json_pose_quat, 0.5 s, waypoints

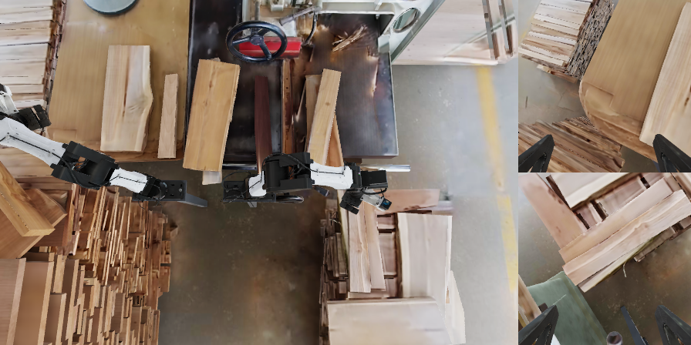R -35 -595 70, -29 -41 -86, -84 55 2, 94. L 203 526 260, 47 34 -82, 39 -91 -15, 95. Camera -112 -217 1087, 17 0 -98, 1 -100 0
{"right": {"position": [-0.035, -0.595, 0.070], "rotation": [0.233, 0.462, -0.848, 0.118], "gripper": 0.094}, "left": {"position": [0.203, 0.526, 0.260], "rotation": [0.129, -0.938, -0.169, -0.273], "gripper": 0.095}}

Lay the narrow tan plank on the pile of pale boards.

{"right": {"position": [0.077, -0.546, 0.099], "rotation": [0.105, 0.727, -0.669, 0.114], "gripper": 0.095}, "left": {"rotation": [0.129, -0.938, -0.169, -0.274]}}
